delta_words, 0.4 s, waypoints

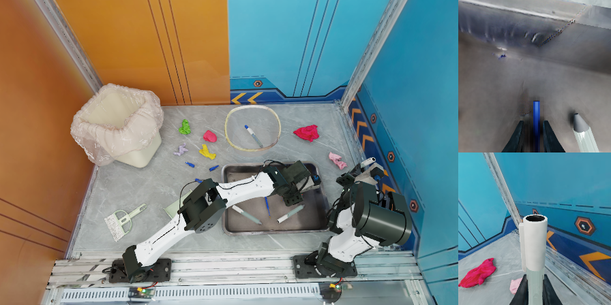R 449 773 432, 50 5 86, 82 30 -49, 14. L 242 896 378, 50 86 12, 22 0 -97, 20. Camera 912, -2 84 55, 100 2 0

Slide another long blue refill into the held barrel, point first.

R up 6 tipaway 1 close 14 L away 1 tipaway 0 close 20
